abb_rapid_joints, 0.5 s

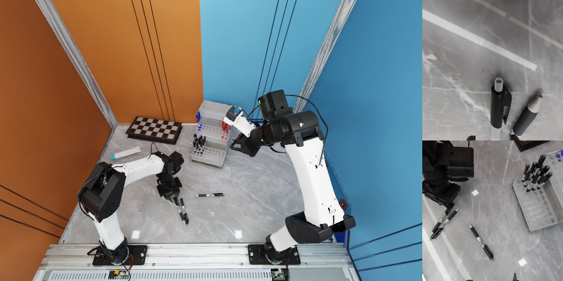R joints 19 87 125 -91 -24 -28, 264 -138 397, 36 56 -74, 83 -56 -3, 27. L joints -32 104 69 -60 14 -60, 225 119 43, -25 -12 -96, 47 -88 -1, 24. Camera -126 -55 878, 65 0 -76, 0 -100 0
T_ROB_R: MoveAbsJ [19.1,87.3,124.8,-91.0,-24.5,-28.4], vmax, fine, tool0;
T_ROB_R: g_MoveTo 26.9;
T_ROB_L: MoveAbsJ [-32.1,104.4,69.2,-60.2,13.6,-59.7], vmax, fine, tool0;
T_ROB_L: g_MoveTo 24.1;

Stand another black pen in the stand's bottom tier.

T_ROB_R: g_MoveTo 27.6;
T_ROB_L: MoveAbsJ [-31.9,108.6,67.0,-53.1,13.7,-59.3], vmax, fine, tool0;
T_ROB_L: g_MoveTo 24.7;
